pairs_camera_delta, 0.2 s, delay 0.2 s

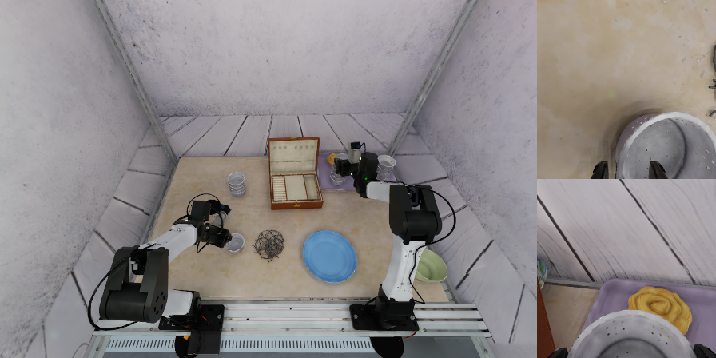R 340 -88 991, -17 -51 84, 98 -13 11, 77. L -163 228 864, 40 32 86, 87 17 -47, 26. Camera 851, -1 -65 -76

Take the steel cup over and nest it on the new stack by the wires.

R: position x=-1 y=+18 z=-85 rotation rx=+1.6 ry=-3.5 rz=-3.8 grip=-11 | L: position x=+65 y=-72 z=-45 rotation rx=+1.7 ry=+4.6 rz=+5.9 grip=+1
